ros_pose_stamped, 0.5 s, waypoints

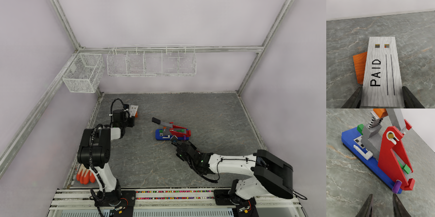R 261 -46 88, 80 23 -55, 52 -71 47, 30. L 471 284 65, 82 -14 -56, -17 -99 0, 56. Camera -118 54 881, 63 0 -78, -1 -100 -1
right_pose: {position: {x: 0.2606, y: -0.0457, z: 0.0875}, orientation: {x: 0.797, y: 0.373, z: 0.468, w: 0.077}}
right_gripper: {position: 0.0298}
left_pose: {position: {x: 0.4714, y: 0.2837, z: 0.0647}, orientation: {x: 0.879, y: -0.074, z: 0.469, w: 0.040}}
left_gripper: {position: 0.0556}

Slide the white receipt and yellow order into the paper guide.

right_pose: {position: {x: 0.2608, y: -0.0455, z: 0.0877}, orientation: {x: 0.797, y: 0.373, z: 0.469, w: 0.077}}
right_gripper: {position: 0.0308}
left_pose: {position: {x: 0.4270, y: 0.2599, z: 0.0812}, orientation: {x: 0.830, y: -0.281, z: 0.457, w: 0.154}}
left_gripper: {position: 0.0525}
